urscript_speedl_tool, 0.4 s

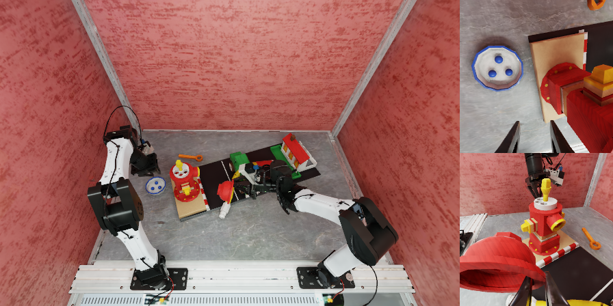R 23 693 411, -97 20 16, 17 1 99, 13. L -305 732 481, 26 96 12, 94 -28 19, 31. Camera 886, 1 78 63, 100 -1 0

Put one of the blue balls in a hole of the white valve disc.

speedl(in_tool([-0.001, 0.000, 0.001, 0.00, 0.00, 0.00]), a=5) # right
rq_move(255) # right
speedl(in_tool([0.012, -0.036, 0.057, 0.21, -0.16, -0.65]), a=5) # left
rq_move(174) # left
